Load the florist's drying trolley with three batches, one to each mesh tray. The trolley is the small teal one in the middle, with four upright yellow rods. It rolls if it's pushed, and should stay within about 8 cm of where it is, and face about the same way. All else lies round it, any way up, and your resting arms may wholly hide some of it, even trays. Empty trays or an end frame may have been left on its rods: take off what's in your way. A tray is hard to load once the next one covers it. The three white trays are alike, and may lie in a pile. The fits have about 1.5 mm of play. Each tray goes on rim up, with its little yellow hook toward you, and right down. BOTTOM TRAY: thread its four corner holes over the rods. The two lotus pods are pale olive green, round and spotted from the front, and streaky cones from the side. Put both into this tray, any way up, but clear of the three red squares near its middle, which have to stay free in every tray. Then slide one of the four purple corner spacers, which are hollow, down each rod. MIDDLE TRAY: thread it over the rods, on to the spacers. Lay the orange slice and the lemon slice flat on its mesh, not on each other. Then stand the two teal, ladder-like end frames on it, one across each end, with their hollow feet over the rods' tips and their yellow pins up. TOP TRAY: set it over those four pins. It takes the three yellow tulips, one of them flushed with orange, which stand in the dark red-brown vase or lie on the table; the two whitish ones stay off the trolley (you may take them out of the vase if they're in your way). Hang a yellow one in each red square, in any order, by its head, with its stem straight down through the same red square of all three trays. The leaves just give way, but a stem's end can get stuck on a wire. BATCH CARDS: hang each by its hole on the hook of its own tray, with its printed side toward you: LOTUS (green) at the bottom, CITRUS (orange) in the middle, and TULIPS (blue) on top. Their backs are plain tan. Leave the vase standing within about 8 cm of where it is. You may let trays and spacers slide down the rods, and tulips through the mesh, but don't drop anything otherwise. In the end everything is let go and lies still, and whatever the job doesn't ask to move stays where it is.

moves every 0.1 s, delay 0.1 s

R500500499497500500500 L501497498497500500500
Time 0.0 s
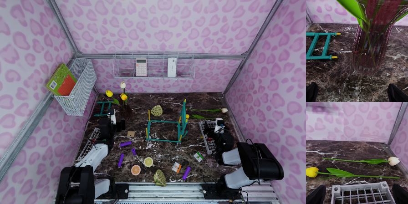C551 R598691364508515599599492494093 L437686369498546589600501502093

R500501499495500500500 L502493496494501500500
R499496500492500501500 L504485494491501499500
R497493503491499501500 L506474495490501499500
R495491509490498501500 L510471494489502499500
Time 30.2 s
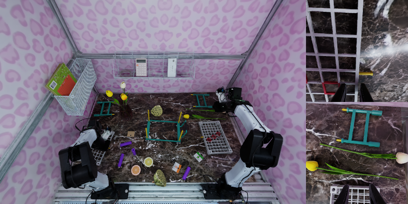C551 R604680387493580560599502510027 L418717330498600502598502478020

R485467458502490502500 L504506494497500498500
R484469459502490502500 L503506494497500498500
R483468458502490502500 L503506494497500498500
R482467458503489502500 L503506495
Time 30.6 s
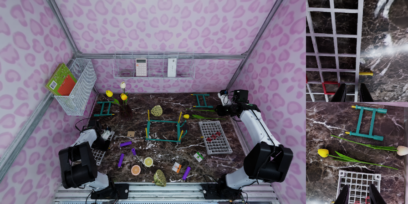C551 R602672376488579560599502516027 L418717330498600502598502478020

R483469460503490502500 L503506495
R482470458503489502500 L503506495
R481471456503489502500 L503506495
R481474458502489502500 L503506495
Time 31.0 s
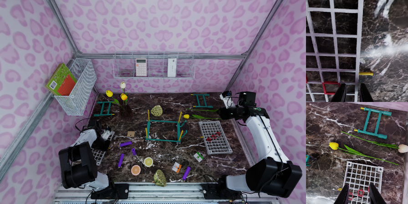C551 R599663366483577561597502524027 L418717330498600502598502478020

R479475456503489502500 L503506495
R479476455503489503500 L503506495
R480478456503490503500 L503506495
R480479458503490502500 L503506495
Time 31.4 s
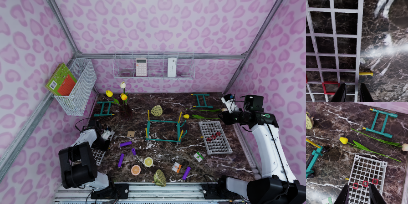C551 R595656355478575562595502531027 L418717330498600502598502478020

R481483463503491502500 L503506495
R483487467502492502500 L503506495
R485489471502493502500 L503506495
R487490476502494502500 L503506495
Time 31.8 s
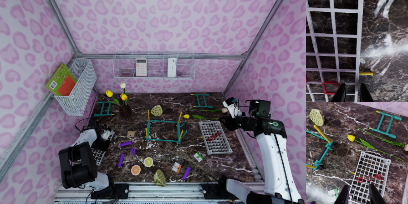C551 R591652346474574563593501537027 L418717330498600502598502478020

R489491479503495502500 L503506494
R490491481503495502500 L503506495
R491491483503496502500 L503506495
R490490484504496501500 L503506495
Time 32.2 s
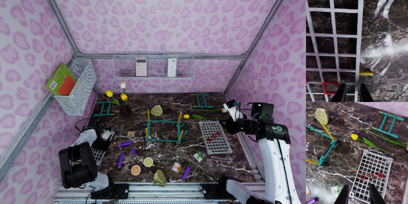C551 R590650342473573563592501539027 L418717330498600502598502478020

R490490484504496501500 L503505495
R490489484504496501500 L503506495
R491491487503496501500 L503506495
R492493489502497502500 L503506495
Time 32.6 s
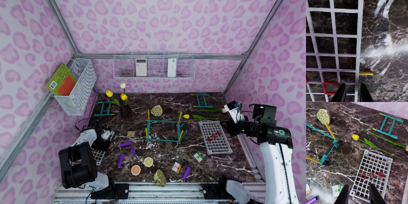C551 R589649339473571564592499540027 L418717330498600502598502478020

R493494491502497502500 L503506495
R493493492503497502500 L503506495
R493493492503497501500 L503506495
R493493493503497501500 L503506495
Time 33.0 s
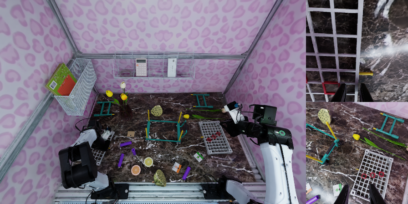C551 R589648339472571564592500540027 L418717330498600502598502478020

R494495493502497501500 L503506495
R496497496 L503506495
R498500499 L503506495
L503506495
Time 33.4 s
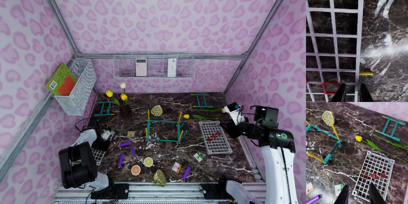C551 R587647337470570565590500543027 L418717330498600502598502478020

L503506494
L503506495
L503506495
L504502493497500498500
L505499490496500497500
L505495489496500497500
L505490489495500497500
L505487490496500497500
L504484495498500498500
